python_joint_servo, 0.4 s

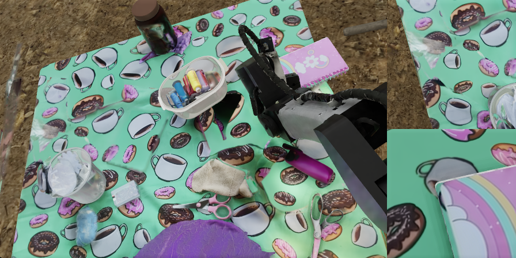R joints 39 136 90 3 21 18, 496 -74 13, 75 16 -65, 21 -98 1, 0. L joints 13 77 97 -83 6 12, 278 449 310, 47 1 -88, -1 -100 -1, 93. Camera -1 -204 724, 45 35 -82, 17 -94 -30
right.servo_j([0.681, 2.377, 1.567, 0.051, 0.362, 0.307])
right.gripper.move(0.000)
left.servo_j([0.234, 1.349, 1.700, -1.447, 0.101, 0.216])
left.gripper.move(0.093)

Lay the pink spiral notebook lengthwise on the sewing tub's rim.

right.servo_j([0.680, 2.293, 1.579, -0.066, 0.353, 0.317])
